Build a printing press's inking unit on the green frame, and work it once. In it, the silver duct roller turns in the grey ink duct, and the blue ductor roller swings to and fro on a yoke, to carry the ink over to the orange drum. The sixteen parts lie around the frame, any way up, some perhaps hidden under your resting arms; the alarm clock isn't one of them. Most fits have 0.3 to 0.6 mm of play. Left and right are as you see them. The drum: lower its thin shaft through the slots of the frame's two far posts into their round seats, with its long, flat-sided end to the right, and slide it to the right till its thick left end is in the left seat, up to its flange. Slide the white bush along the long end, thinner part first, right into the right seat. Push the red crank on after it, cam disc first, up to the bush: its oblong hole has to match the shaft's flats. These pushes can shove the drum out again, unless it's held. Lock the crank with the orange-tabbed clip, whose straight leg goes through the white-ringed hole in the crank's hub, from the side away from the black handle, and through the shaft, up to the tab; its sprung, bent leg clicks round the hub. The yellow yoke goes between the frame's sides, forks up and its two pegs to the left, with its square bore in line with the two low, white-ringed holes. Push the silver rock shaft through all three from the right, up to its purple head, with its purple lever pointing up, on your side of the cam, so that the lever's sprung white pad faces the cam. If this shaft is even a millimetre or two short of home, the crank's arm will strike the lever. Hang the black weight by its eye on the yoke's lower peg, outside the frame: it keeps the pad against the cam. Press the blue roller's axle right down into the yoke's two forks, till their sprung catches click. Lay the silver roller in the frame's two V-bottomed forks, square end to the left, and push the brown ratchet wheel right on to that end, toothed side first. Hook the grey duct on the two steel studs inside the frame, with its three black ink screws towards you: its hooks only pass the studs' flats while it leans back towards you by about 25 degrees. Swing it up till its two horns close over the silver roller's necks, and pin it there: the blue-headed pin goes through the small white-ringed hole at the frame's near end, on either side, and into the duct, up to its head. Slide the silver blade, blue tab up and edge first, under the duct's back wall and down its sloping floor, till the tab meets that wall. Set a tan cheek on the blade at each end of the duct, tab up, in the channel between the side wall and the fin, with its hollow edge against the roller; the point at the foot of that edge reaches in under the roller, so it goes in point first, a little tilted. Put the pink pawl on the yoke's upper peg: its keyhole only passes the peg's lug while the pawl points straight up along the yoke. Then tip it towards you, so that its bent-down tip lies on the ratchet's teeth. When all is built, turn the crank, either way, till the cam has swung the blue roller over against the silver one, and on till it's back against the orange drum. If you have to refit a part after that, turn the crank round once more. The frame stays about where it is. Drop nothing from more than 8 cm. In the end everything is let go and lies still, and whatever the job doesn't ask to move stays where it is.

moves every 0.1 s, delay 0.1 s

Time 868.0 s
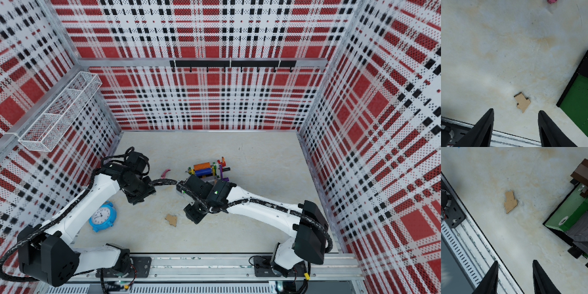C550 R474681317456589510561521576037 L424691338509599514583485554049

R533487488489507500500 L508516488488490495500
R536489487488508500500 L509517488488489495500
R543488487486511500500 L511519486486487494500
R533489489489508500500 L508517487488490495500
R533489488488509501500 L509516487488489495500
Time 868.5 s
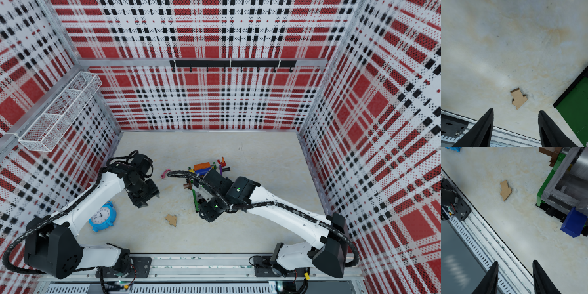C550 R487673315453588508568530567037 L427696336513599505574487566049

R535491487487511501500 L511517487488488494500
R539491488487513502500 L511519486486487494500
R542488488487516504500 L513522484484485493500
R542487488487517505500 L515523483483483492500
R532493489488513503500 L513519485485486493500
